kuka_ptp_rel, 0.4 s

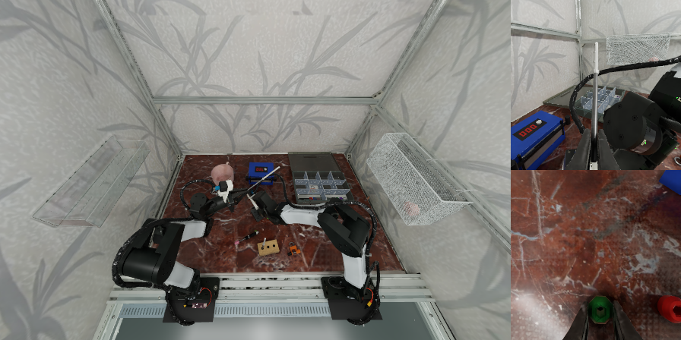R joints 50 118 67 -1 7 8, 337 61 16, 49 40 -77, 63 -77 0, 20. L joints -12 90 25 76 55 -8, 317 99 216, 39 -91 11, -92 -39 0, 6. Camera -45 55 798, 63 1 -77, 0 -100 -1

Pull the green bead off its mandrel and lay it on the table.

R: PTP_REL {A1 -0.01, A2 -0.11, A3 0.19, A4 0.09, A5 -0.23, A6 0.07}
R: GRIP(33.6)
L: GRIP(0.0)
